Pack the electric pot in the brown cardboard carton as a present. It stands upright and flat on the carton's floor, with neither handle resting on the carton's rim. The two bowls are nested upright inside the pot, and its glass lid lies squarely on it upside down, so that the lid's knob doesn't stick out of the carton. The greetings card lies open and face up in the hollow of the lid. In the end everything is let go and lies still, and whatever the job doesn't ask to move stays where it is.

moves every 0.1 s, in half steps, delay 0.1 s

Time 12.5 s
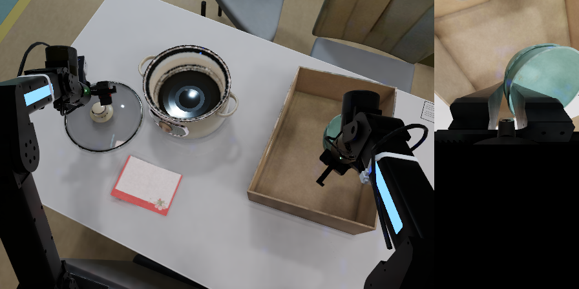C569 R566681309516597519563475574010 L412696357497594534401502484064

R495474489500494500491 L502492474491500499500
R500494500 L502518479491500499500
R503494501 L502518485493500498500
R503492503 L501514489
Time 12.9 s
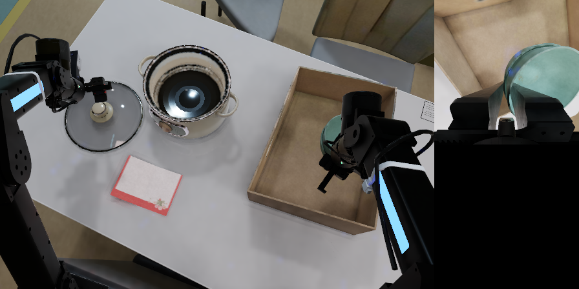C569 R564676306515597519559476577010 L412690354497594533401502484064

R503492503 L501514489
R503492503 L501512491
R503494503 L502508493
R503494501 L501504496
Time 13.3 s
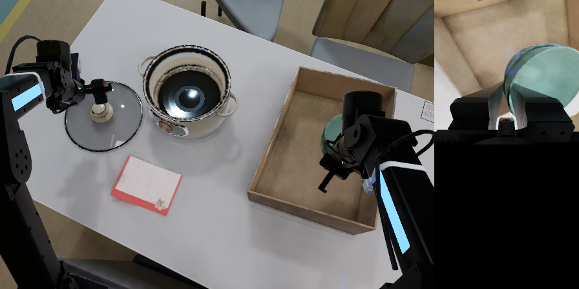C569 R564676306515597520559475577010 L412692353497595531401502484064

hold
hold
hold
hold
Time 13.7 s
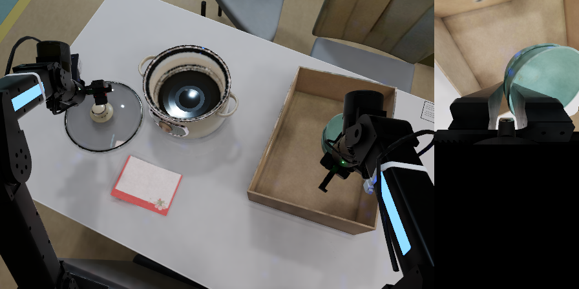C569 R564676306515597520559475577010 L412692353497595531401503484064

R488488483500490500491
R474476464500482500491
R459482450502478499491
R453496443500478500491
R451504444500478500491
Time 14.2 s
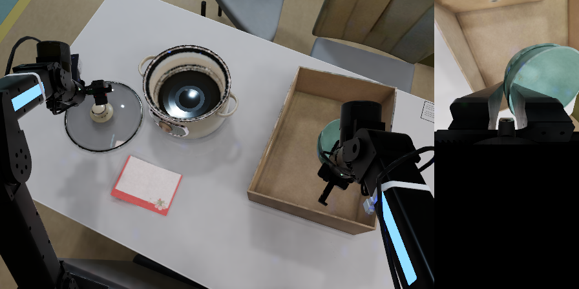C569 R560672298514597522551474582010 L412692353497595531401503484064

R452502446501476502491
R452500446503476501491
R454500445501478502491
R452500446501478502491
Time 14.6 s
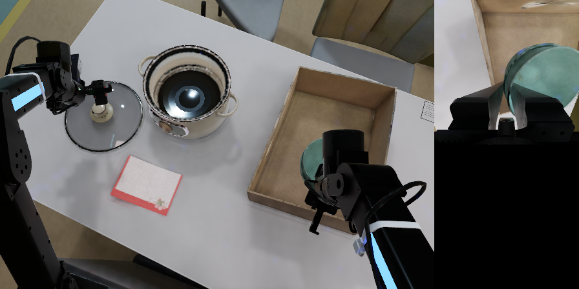C569 R552672287511597523539474589010 L412692353497595531401503484064

R451502444501478502491
R451502442501476504491
R451502444501476504491
R451500444501478504491
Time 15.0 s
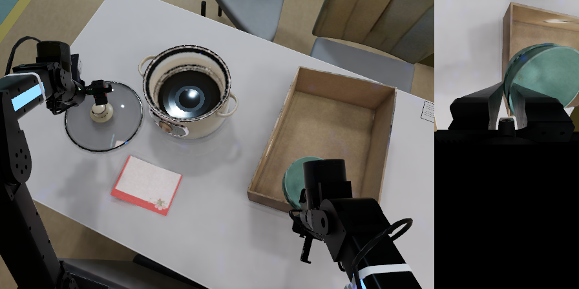C569 R544672275508597524526474593010 L412692353497595531401503484064

R451500444501478502491
R454506445501478502491
R458512446501478502491
R467524456500480500491
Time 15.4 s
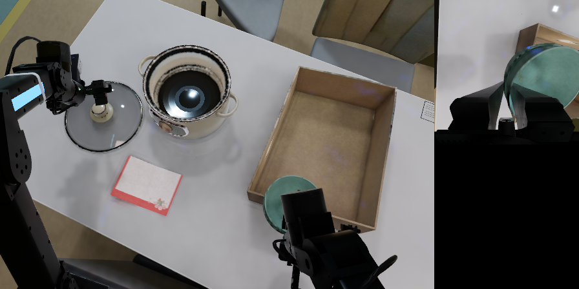C569 R535672265503597526512474596010 L412692353497595531401503484064

R470530465501480502491
R478542476501478502491
R480550483503478501491
R484560495503476503491
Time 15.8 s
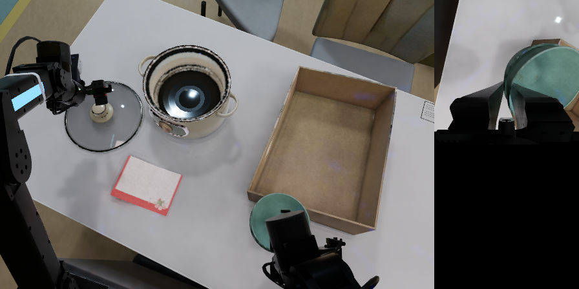C569 R531679258500597525499475597010 L412692353497595531401503484064

R487568500503476503491
R489572504503476503491
R489570505503476503491
R490570507504476505491
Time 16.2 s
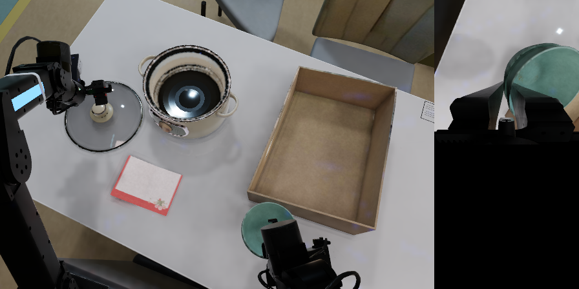C569 R530693256497597524485476596010 L412692353497595531401503484064

R489570505506476505491
R489570505506476505491
R489570505506476505491
R492556507506484505491
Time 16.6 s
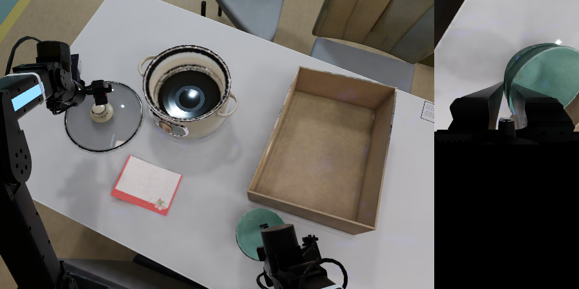C569 R530707256494597523472476593010 L412692353497595531401503484064

R492542507504490505491
R492530509503494503491
R493526504
R494514502
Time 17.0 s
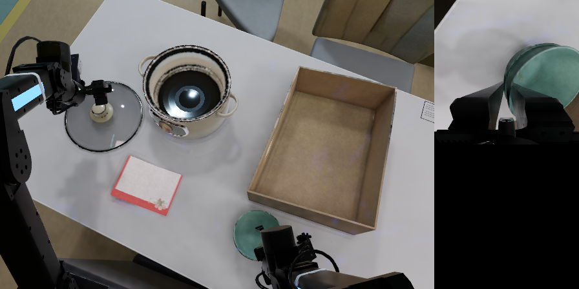C569 R530715257492597523467476591010 L412692353497595531401503484064

R494504500
R496500499501500504517
R497500497501500504517
R496488493501500504512
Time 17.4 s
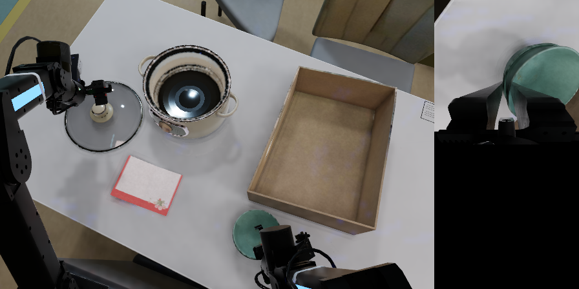C569 R530716258492597525466474591018 L412692353497595531401503484064

R498476486
R500452485 L503498501
R501438483496498499500 L506494505500502500500
R501456483 L506494505
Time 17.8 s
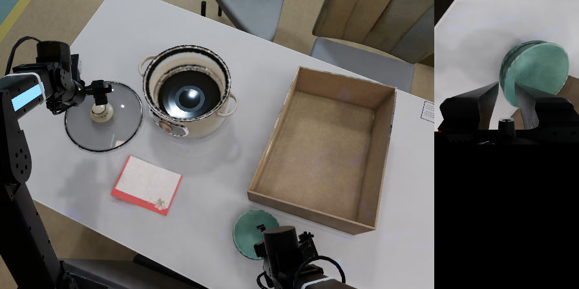C569 R530709258490596527466471590025 L412692353497595531401503484064

R498464501496498495500 L522480516506510498500
R493456523500496492500 L538466528510516497500
R490444541503494491500 L549454537513520496500
R490448541503494489500 L550462541513522496494
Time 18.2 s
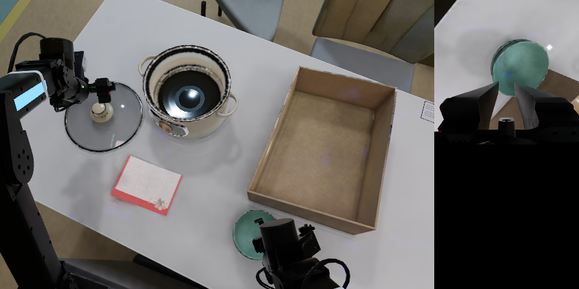C569 R528699262492596528463471588025 L416689355501595533401504490064

R490452541500494487500 L547476538513522496494
R490456541502494487500 L546488534511522496500
R490466547504492486500 L552494538513524496494
R487474554503490484500 L558494545515526495494
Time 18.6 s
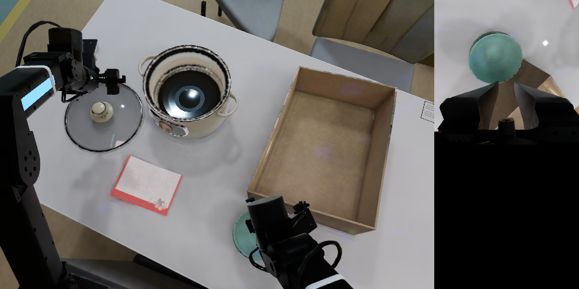C569 R526690270497595531458471586025 L423686360507592538400507502059

R492484540502492487500 L544494534513520496500
R490494543504492486500 L545494536513522496494
R487502552503490484500 L553494544515526495495
R483502568507488483505 L568494550519530494492
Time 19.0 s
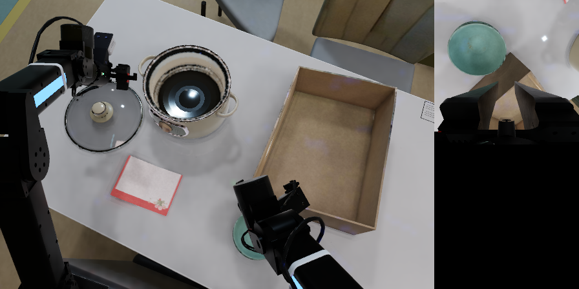C569 R523686282504594534451472582025 L432686367516589544402509518050

R484500570509488482505 L572494551519532492494
R484502570509488482500 L568500550519532492494
R483502572509488482500 L565506547519532494500
R483502572509486482500 L551510535515526495500
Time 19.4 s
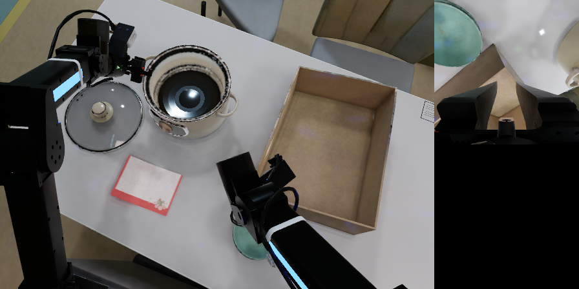C569 R520686294510592539443473578029 L443687375528583548407511535042

R482500570509486482500 L539508525511518496500
R480502571509488482500 L520500517508510498500
R481502573509488481500 L512494511506506498500
R482504570509488481505 L506494506
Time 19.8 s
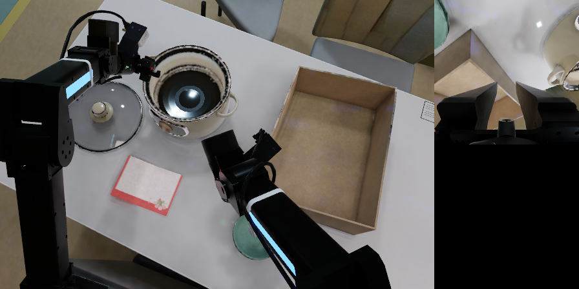C569 R515686310516587546433475570029 L449690379535580549412510547040

R483504568509486481505 L506494506
R483504568507486481505 L506496506
R482502570509488482500 L504496505
R482504570509488481500 L503498503
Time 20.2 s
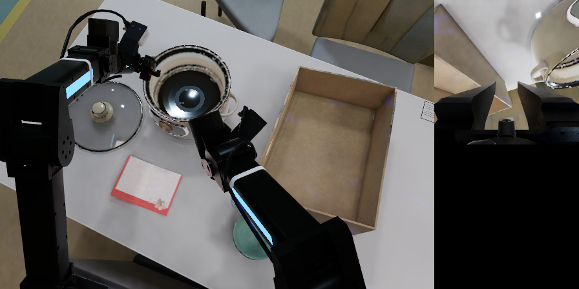C569 R511685324522582553425479563035 L449689379536579549413510547040

R480506571507488481500 L503498501
R480506569507486481500
R483506566507486481500
R489508539504492486500
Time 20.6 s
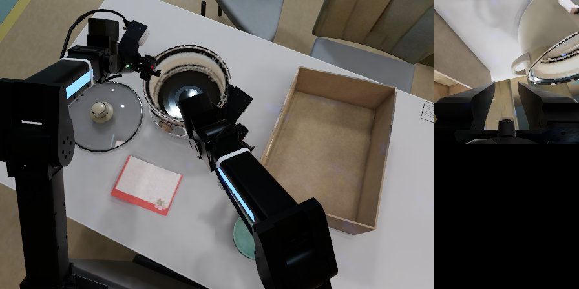C569 R507685338526576560419483556035 L449689379536579550413510548040

R490510535503492489500
R488510541505492488500
R488512541505492488500
R493512523501496491500
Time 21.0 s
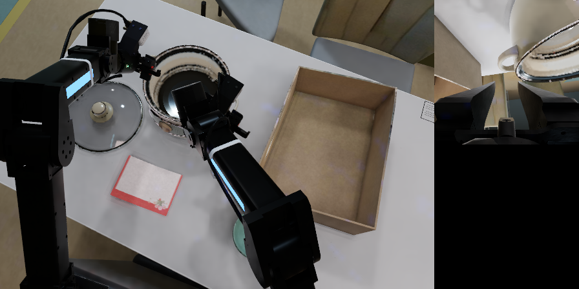C569 R505685347528572564415487551035 L450689380536579550413510548040

R493514519500496494500
R493514519500496494500
R493518517500496494500
R496518514500496494500
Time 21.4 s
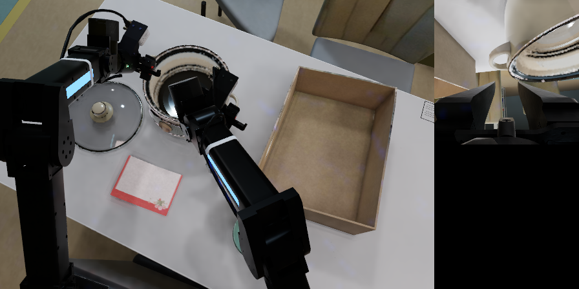C569 R504686351528570565414489549035 L450689380536579550413510548040

R496516514501496496500
R496514514503498495500
R497514516
R497514516503498497500
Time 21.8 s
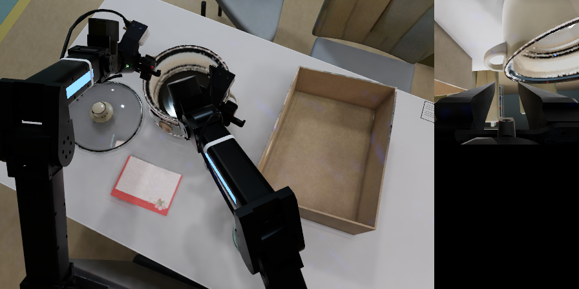C569 R503687353529569566412492547035 L450689380536579550413510548040

R498514507
R499512504
R501510502
R500510500
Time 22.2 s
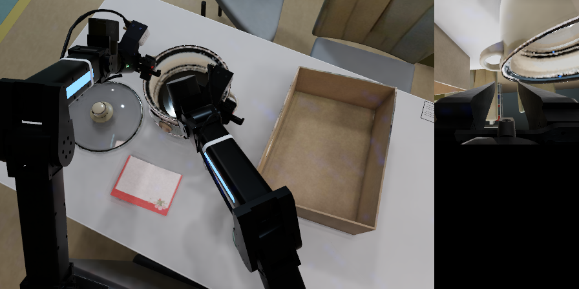C569 R502688355529568568412492546035 L450689380536579550413510548040

R500510500
R501510502
R500510500
R500506500
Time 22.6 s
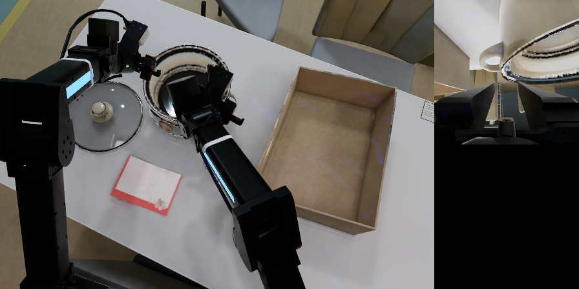C569 R502689355529568568412492546035 L450689380536579550413510548040

hold
hold
R504518507 L504518507
R507536515 L508538512
R510548518 L510550514
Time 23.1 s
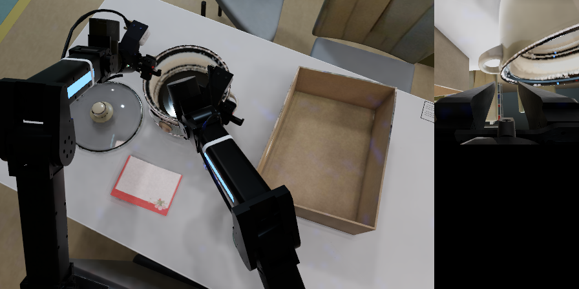C569 R503691356530567568412492546035 L450691380537579550413510548040

R510550518 L509550514
R502530512 L504530513
R498514507 L500514508
R494504502498498501464 L497502505501496502460
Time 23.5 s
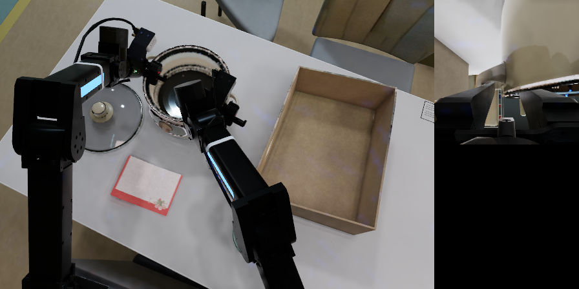C569 R505698359531567568412493547035 L452699382537579549414510549040

R496504499498498501464 L495502504501496502460
R501504496497498499477 L496502501500496500475
R501504497498498501477 L494502502501498502480
R501502497498500501477 L494500502501498502480
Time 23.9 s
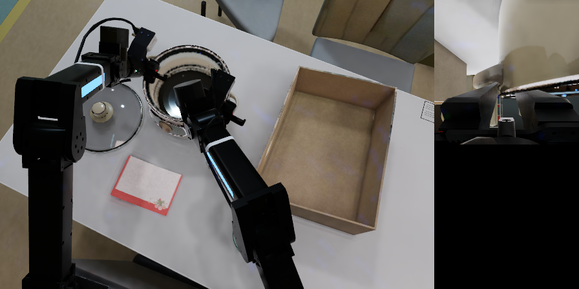C569 R504698359530567568411493546024 L452699382537579549413510549021

R499500498 L494498502501498502479
R502476493 L497474499
R505452490 L502450493
R516426478 L512426479
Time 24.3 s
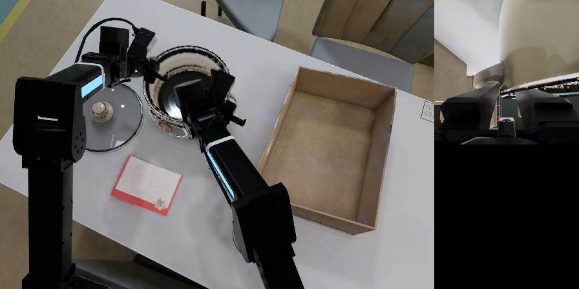C569 R504698358529569567411494545023 L452698381536580548413511548021

R530398474506506500490 L524398476
R543374478514508498490 L538374480511504495490
R547360483520510496490 L545360488517506493490
R545362484520510496490 L542362487517506495490
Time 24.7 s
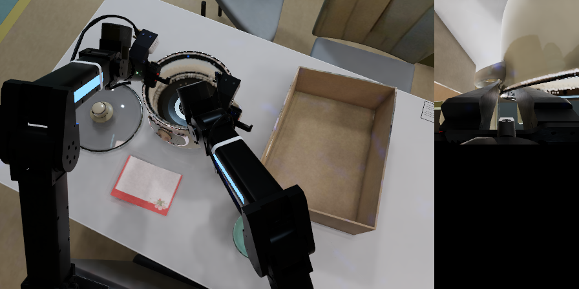C569 R507688348526574562410495543023 L455688372533584544412511547021

R545368482517510495490 L538370480515504493490
R545374476517510495490 L538378475511502495490
R547374475517510495490 L540380475511504495490
R551382476517512495490 L545388478513504494490
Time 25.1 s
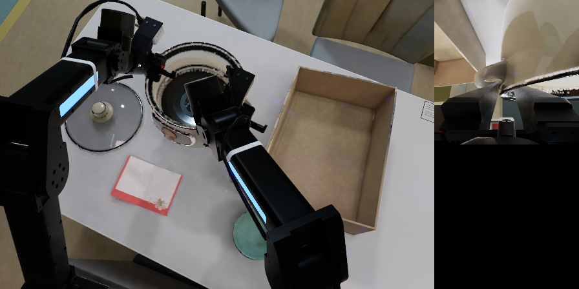C569 R513672341526574562410495544023 L462671366534583545413510548021

R552390478517512495490 L548396479513506494490
R558410478517514495490 L555416483513508494490
R561426479517516495490 L560430485511508495490
R565440480517516495490 L566444490513510496490
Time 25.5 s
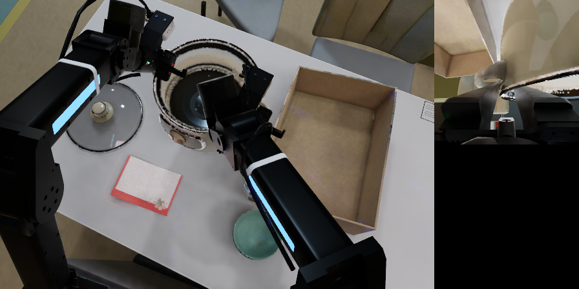C569 R520661334528574562411495546023 L470661360536583543414511550021

R567444481517518495490 L569450493513510496490
R569446485520518496490 L570450495515510495490
R567446487522518495490 L570450497515510495490
R567446487522518495490 L571448499515512495490
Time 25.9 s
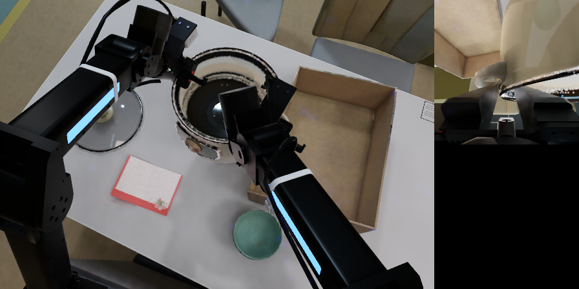C569 R530660326532575559414496551023 L481661355538583540417512554021

R568446489522518495490 L571448501515512495490
R567450487519518494490 L573454498515512493490
R569454485519518494490 L574460496512512492490
R569452485519516494490 L574460496513512494490
